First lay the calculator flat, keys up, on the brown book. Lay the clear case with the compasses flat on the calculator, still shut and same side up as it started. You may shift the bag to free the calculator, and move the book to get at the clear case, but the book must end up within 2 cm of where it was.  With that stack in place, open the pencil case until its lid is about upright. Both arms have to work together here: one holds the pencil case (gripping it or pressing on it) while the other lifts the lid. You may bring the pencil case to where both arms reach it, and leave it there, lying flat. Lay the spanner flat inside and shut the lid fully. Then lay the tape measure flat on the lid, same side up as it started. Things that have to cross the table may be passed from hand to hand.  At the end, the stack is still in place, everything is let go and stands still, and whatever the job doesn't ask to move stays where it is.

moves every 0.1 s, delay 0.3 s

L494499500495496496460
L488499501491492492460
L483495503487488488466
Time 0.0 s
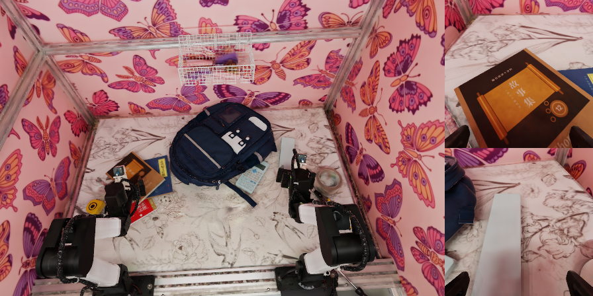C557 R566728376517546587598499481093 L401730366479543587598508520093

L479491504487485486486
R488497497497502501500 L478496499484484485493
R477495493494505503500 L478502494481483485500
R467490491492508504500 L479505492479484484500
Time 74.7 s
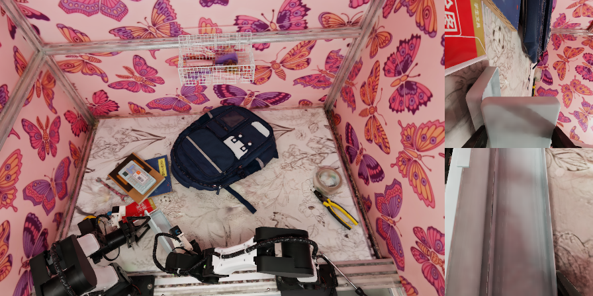C557 R454741299446574539577524560067 L430730324578527557521404517059

R501500498 L499504498
L500504498
L500504499
L500504499
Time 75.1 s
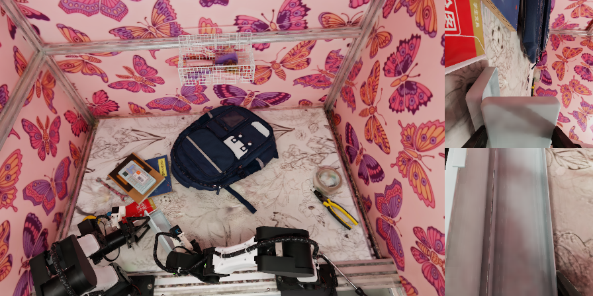C557 R454741299445575538576526559067 L430730323578526558520403516059

L500504499
L500504499
L500504499499500502516
L500504499499500502516
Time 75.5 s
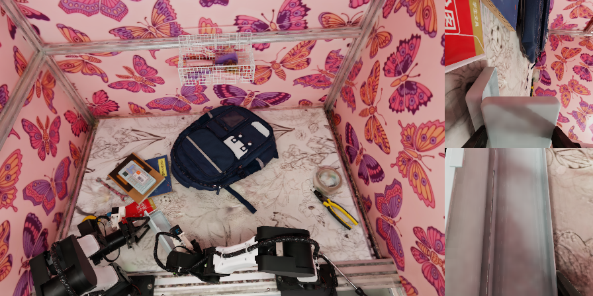C557 R454741299445575537576526559067 L430730323578525558520403516059

L500503499499500502510
L500498501
L500498501
L500498501
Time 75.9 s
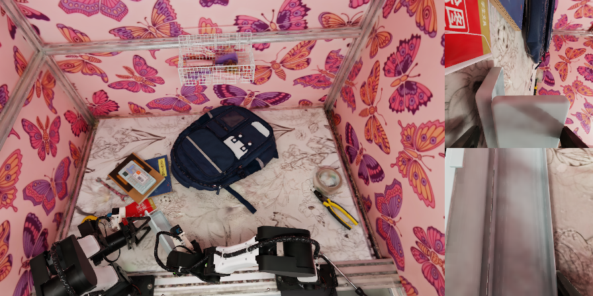C557 R454741299444575536576528558067 L430732323577528558522404517074

L495496498498500503500
L490494495496500505500
L485490494492500511500
L483486494489500515500
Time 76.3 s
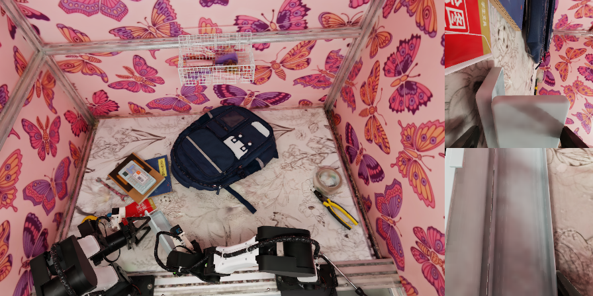C557 R454741299444575536576528558067 L429732323576529558523404517074

L484482496488501517500
L485480496486500515500
R500503499504499495500 L484484504483497513495
R499504499507499490500 L484486512481495512495
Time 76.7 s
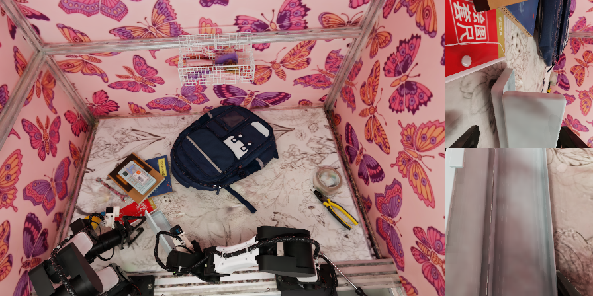C557 R454741299444575536576529558067 L424730322570545556537411525074

R499505501510500487500 L482488523481492511492
R499505501512500485500 L479489530482489511492
R500504501510499489500 L477490535482487511492
R500503501507499493500 L476490537483486512492
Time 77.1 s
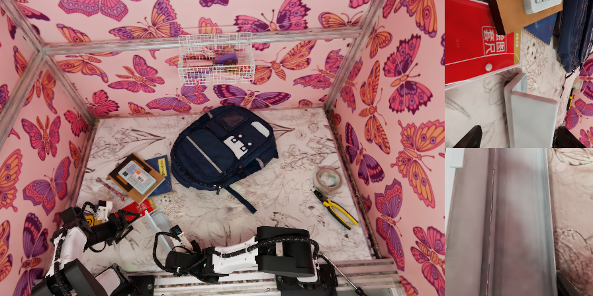C557 R454741298447576537577525559067 L417727324558566548554425538069

R500502502505499496520 L476489538484487513492
R500502502504499497520 L475490537485487513492
R499501502504499497511 L475492536485487513495
R500502503504499497500 L475493534485487513500
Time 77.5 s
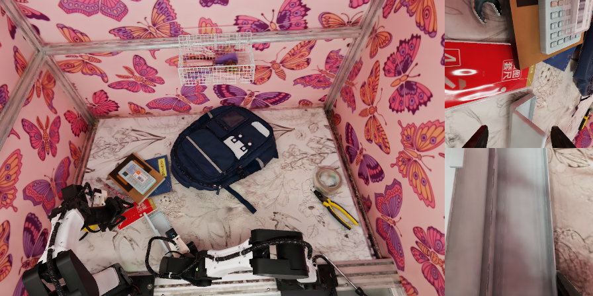C557 R454742298454578542579515560071 L409725333543582537560443556056

R503490498503500498500 L475494532486488512492
R507478493 L474495531487489512495
R509466487502500499500 L474498529487491511492
R509454482 L474500529487492511492
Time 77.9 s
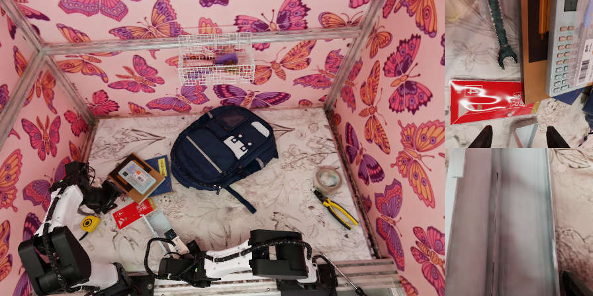C557 R454742298455578543579512561086 L400724344525593526562464570048

R503443479504501504500 L474501528488493511492
R498439478506503506500 L475501526489493510492
R495449485506503506500 L485500516492495506492
R498458489506504505500 L488500514492495505492
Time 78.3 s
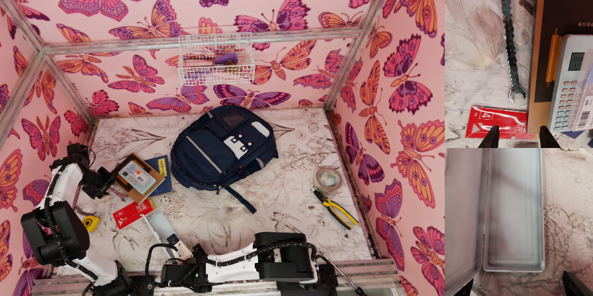C557 R461740294462582543578503562086 L389725354510599514560483578037

R500462493506505504500 L490500512493496504500
R498460492505504506500 L489499516494496504500
R495462493504503508500 L493500513495496503500
R494469498503503508500 L496500510495496502500
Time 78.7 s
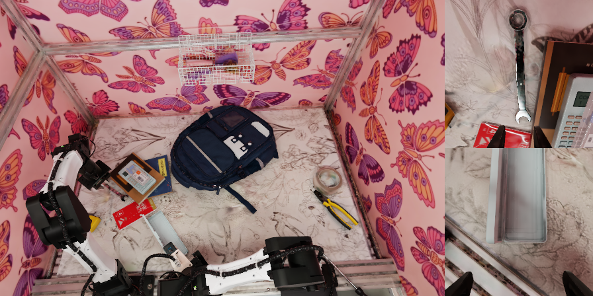C557 R462731287465581546578498563086 L381726359500600504558496581026

R492471502503503509500 L498499509496497501500
R489471502502503511500 L499499509497497501500
R487472501502502511500 L500500508497497501500
R487473500502502511500 L501500508497497500500
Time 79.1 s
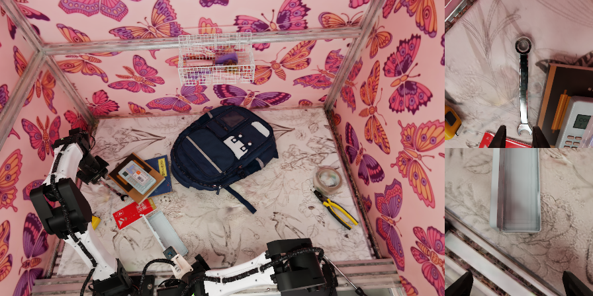C557 R464729285469581549578493562086 L377727363494600499556504583025

R486473500502501512500 L501500509497497500500
R488475500501501511500 L501500509498497500500
R491481500501501508500 L503500506
R493490500500501505500 L505499504
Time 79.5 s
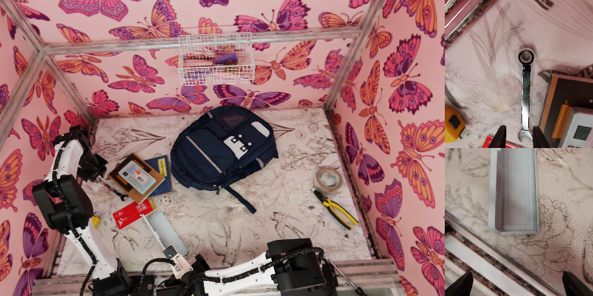C557 R464727285468580550579493561086 L374727365491599495555509583025

R495498500 L507499503
R499503500 L507499504
R500503500 L507499505
R500504500 L508499505500499497500
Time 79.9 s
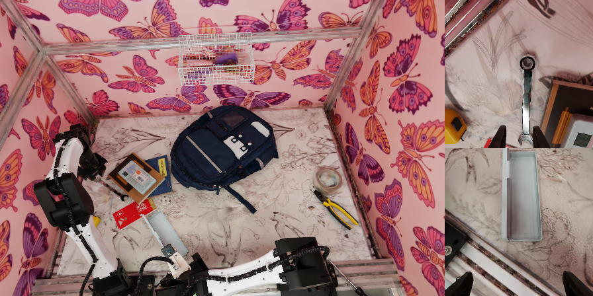C557 R461721285462577551580499560086 L373727366489599493554512583025

R501504500 L507500504
R501504500 L506501502
R501504500 L505501500
R501504500 L503500501
